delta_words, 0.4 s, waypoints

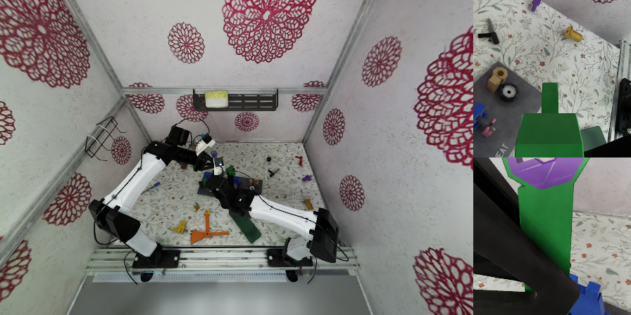R -88 593 405, -31 34 89, 95 9 30, 18. L -94 562 426, 85 53 7, 31 -38 -87, 14. Camera 887, 0 77 64, 100 0 0

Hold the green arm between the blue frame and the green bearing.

R up 1 open 11 L away 2 tipaway 1 ccw 1 tipleft 1 close 14
